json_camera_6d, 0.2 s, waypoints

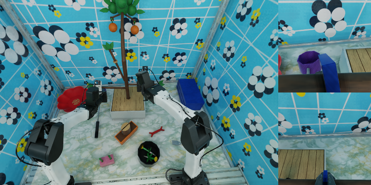R 36 -62 822, -2 -30 95, 100 -4 1, 6. L -253 -2 887, 2 -42 91, 100 3 -1, 38. Camera 839, -1 -65 -76
{"right": {"position": [0.036, -0.062, 0.822], "rotation": [-0.032, -0.952, -0.303, 0.999, -0.037, 0.009], "gripper": 0.006}, "left": {"position": [-0.253, -0.002, 0.887], "rotation": [0.022, -0.909, -0.417, 1.000, 0.028, -0.008], "gripper": 0.038}}

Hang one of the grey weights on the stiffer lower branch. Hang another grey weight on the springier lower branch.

{"right": {"position": [0.036, -0.060, 0.820], "rotation": [-0.026, -0.953, -0.302, 0.999, -0.031, 0.011], "gripper": 0.000}, "left": {"position": [-0.255, 0.014, 0.901], "rotation": [0.002, -0.919, -0.394, 1.000, 0.010, -0.019], "gripper": 0.000}}
